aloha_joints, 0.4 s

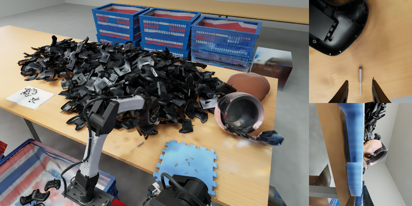R joints 80 132 31 80 79 -72, 219 -33 22, 100 0 -7, 7 3 100, 8. L joints -11 119 94 -66 0 10, 388 241 54, 1 1 -100, -35 -94 -1, 34. Camera -261 -153 855, 71 36 -60, 45 -89 0
[-0.188, 2.069, 1.639, -1.143, -0.003, 0.179, 0.37, 1.390, 2.296, 0.548, 1.392, 1.384, -1.249, 0.09]

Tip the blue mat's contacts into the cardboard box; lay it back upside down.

[-0.160, 2.044, 1.598, -1.129, -0.001, 0.213, 0.38, 1.250, 1.938, 0.368, 1.414, 1.175, -1.457, 0.00]
